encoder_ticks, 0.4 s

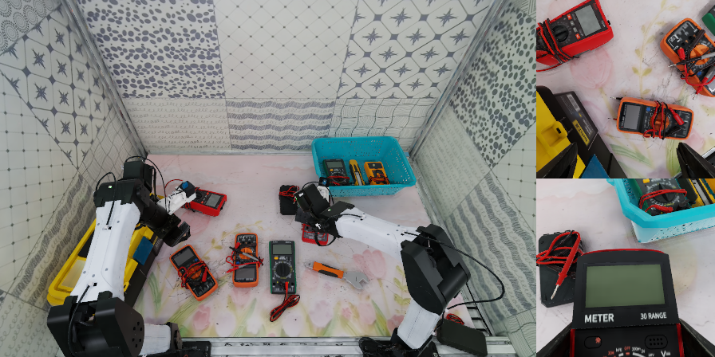R joints 37 103 70 -26 30 40, 396 -115 95, 64 -13 -76, -21 -98 0, 85. L joints 7 80 80 -75 13 47, 284 307 200, 25 -20 -95, -66 -75 -1, 92. Camera -104 56 889, 63 -1 -78, -1 -100 1
2471,3220,2842,1755,2387,2504,85,2125,2960,2961,1192,2191,2585,92

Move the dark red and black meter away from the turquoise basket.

2491,3200,2993,1599,2390,2494,43,2145,2924,2928,1236,2228,2530,93
